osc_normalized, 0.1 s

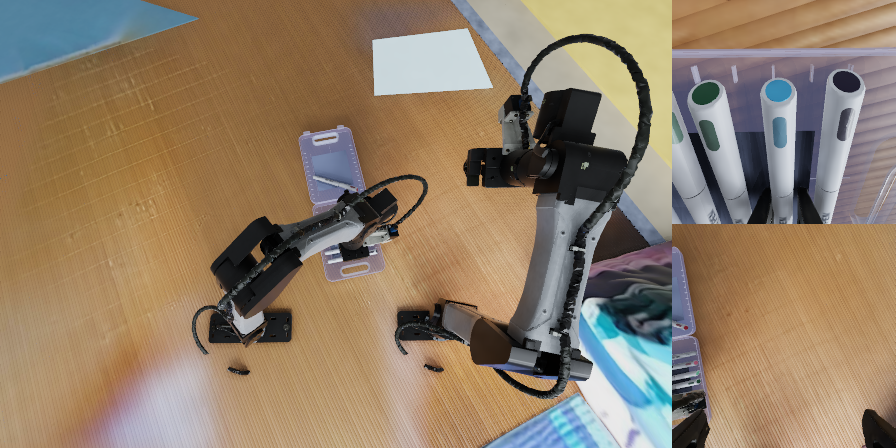R 279 -277 300, 47 -1 -88, 0 -100 1, 93. L 194 -15 16, -3 4 -100, -98 -20 2, 16. Camera -14 19 878, 30 0 -95, -1 -100 0

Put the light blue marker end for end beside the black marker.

[0.000, 0.000, 0.000, 0.000, 0.000, 0.000, -1.00, 0.065, 0.000, 0.056, -0.039, -0.040, -0.007, 0.65]
